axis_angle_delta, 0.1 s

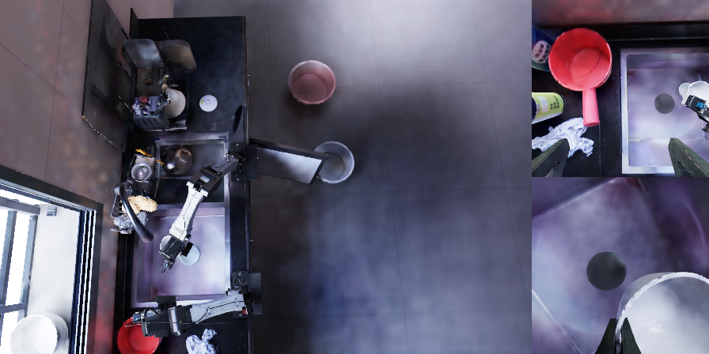R 276 107 220, 24 22 -95, 87 -47 11, 7. L 275 352 499, 47 0 -88, -1 -100 -1, 92. Camera -120 193 1983, -1 -23 -97, -100 3 0

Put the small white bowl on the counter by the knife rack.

right position: -4.2 -4.0 7.1; rotation: 0.88 0.39 -0.25 5.1; gripper: 0.0
left position: 0.0 0.0 0.0
